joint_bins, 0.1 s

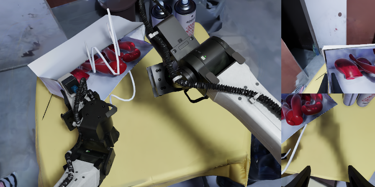R joints 27 92 97 -67 2 22, 341 -62 252, 43 18 -88, 12 -98 -14, 64. L joints -26 81 37 33 -57 0, 387 200 221, 85 52 -11, 50 -85 -16, 6. Camera 9 -10 861, 45 3 -89, -19 -97 -12

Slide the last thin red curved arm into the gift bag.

128 128 128 128 128 128 174 128 128 128 128 128 128 1
